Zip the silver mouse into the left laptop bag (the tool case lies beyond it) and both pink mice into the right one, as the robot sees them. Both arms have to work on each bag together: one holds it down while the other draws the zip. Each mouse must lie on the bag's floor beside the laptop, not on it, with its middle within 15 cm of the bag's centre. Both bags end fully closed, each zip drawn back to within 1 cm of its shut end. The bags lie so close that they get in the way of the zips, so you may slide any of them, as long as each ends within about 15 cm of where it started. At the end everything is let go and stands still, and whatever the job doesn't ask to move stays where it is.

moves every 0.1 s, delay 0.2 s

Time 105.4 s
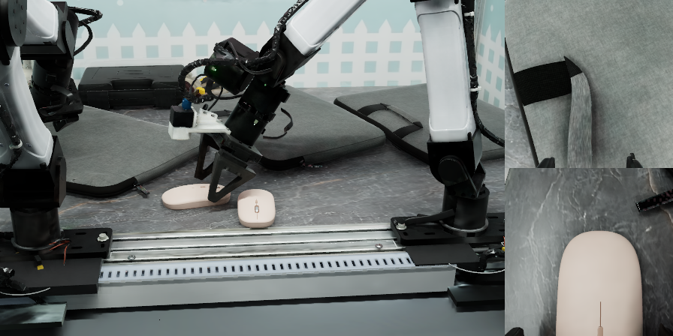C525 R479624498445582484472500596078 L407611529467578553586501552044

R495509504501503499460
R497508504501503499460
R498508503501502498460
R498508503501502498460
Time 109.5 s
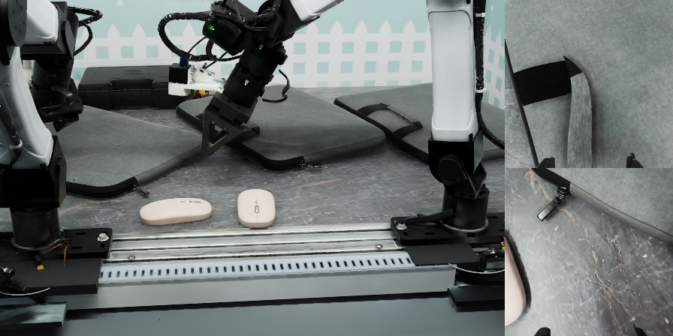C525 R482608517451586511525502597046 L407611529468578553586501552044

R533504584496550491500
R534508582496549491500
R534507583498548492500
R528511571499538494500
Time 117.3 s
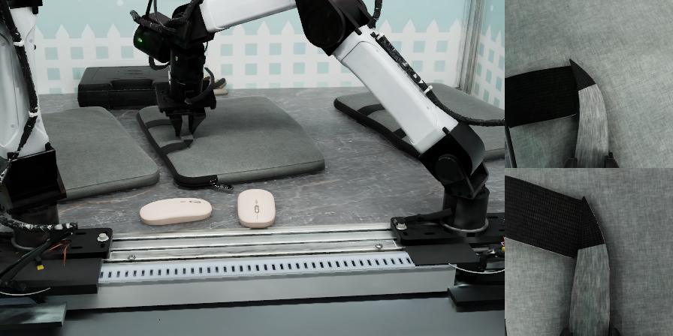C525 R465621553491591541597499524018 L382622536497578563600500505017

R489492499501503505490 L506494508503509501519
R490492499501503505490 L505494507503506500500
R490492499501503505490 L504495507502504499500
R490492499501503505490 L504495506502504499500
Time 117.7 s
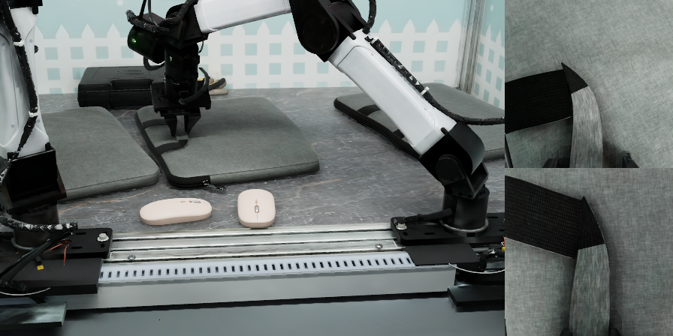C525 R464621553491591541597499522018 L383621537498577564600502500039

R490493499501503505490 L503499502500499497500
R490493499501503505490 L502503499498494496500
R490493499501503505523 L502491495498494496500
R490493499501503505523 L502480491498495497500
R499499500500502501519 L503470490499497497500
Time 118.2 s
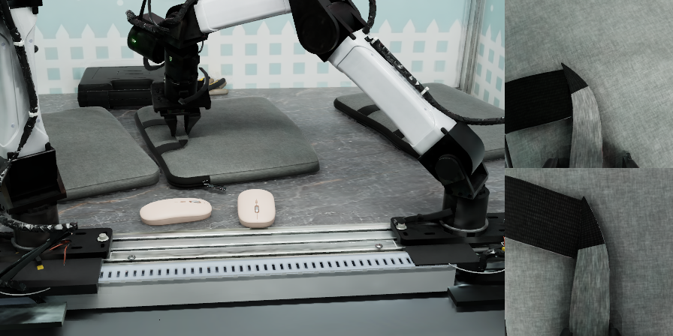C525 R464621553491591541598499522019 L382621537498577563600501502039

R513509501499499494500 L502463492
R515497501499498493500 L512467492501501498500
R515484498499498494500 L526474490500504498500
R514474496500498494500 L550479491501512497500
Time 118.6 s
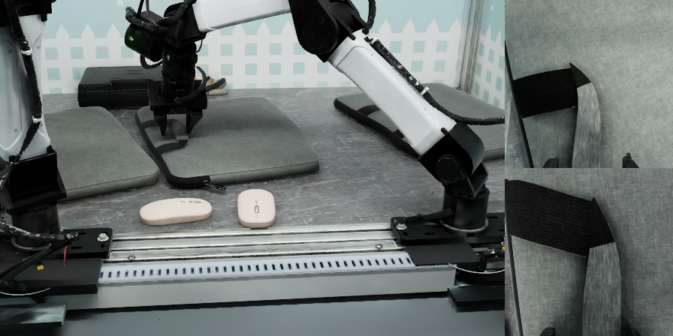C525 R462620553489590542598502520040 L382614534496578563600501504039

R512464498501499496500 L567482492501519497500
R523462501501498497500 L579487492500524496500
R536464504500498497500 L582489491500526496500
R563468508499498496506 L582489492499527496500
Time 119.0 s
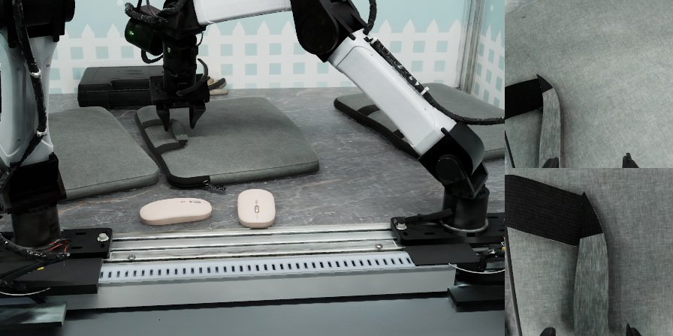C525 R464616551492591540598500520040 L395605532502575566600503493039

R581468514498497497506 L582490492498527496500
R592471521499497498500 L580490493497526496500
R590473524500495500500 L578489494496524497500
R584479521501493501500 L562486498497517498500
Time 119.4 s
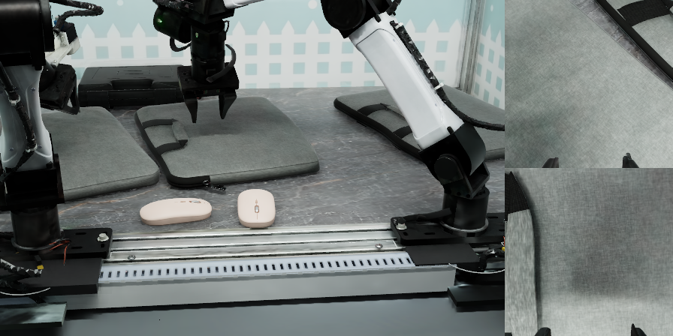C525 R486610552497594534598496520045 L425601531526575561591502458039

R582484517500491502500 L548483502499511498500
R582487516501490502500 L525488504499504498500
R582488516502489502500 L510492503
R582489516504489502500 L503494503
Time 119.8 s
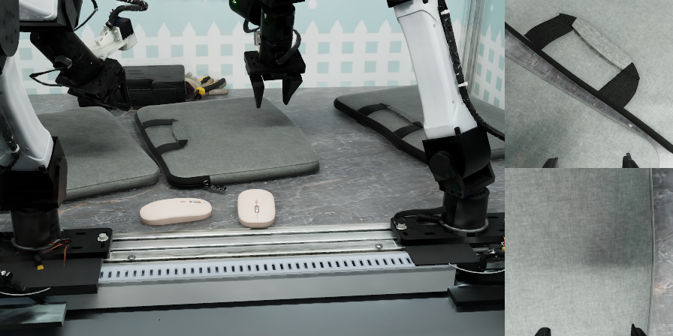C525 R511607558496595532598497520045 L443599529538576553581501442039

R581490515505488502500 L502493502
R581493515506488502500 L502493503
R580494515506487501500 L502493503
R579497515507487501500 L503493503
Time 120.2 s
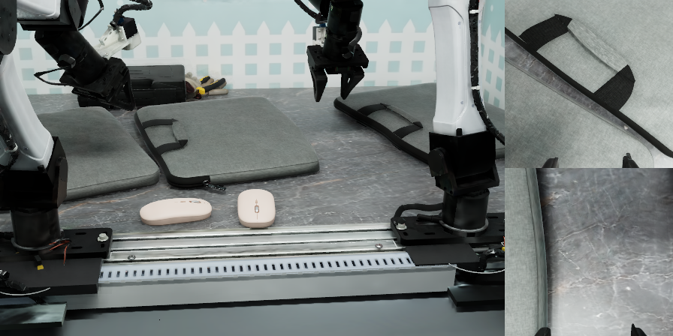C525 R543607564493595532598500521045 L444599529537576553582500442039

R578498515508487500500 L503493503
R564503513508487500500 L502493503
R549506513507488499500 L502493503
R524507507505489499500 L503493503
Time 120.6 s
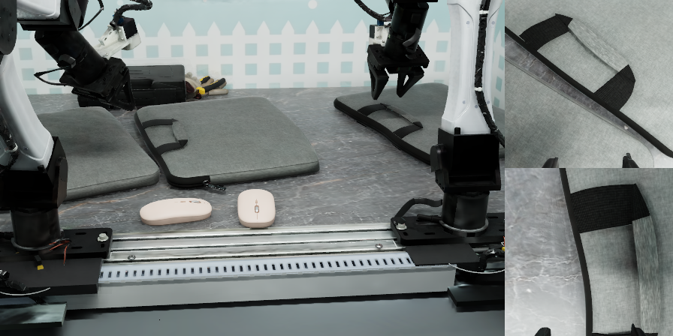C525 R568607569491593535597501523045 L444599529537576553582500442039

R506508502502490500500 L503493503
R499505499501492500500 L503493503
R500503497500494500500 L503493503
R501504496500496500500 L503493503
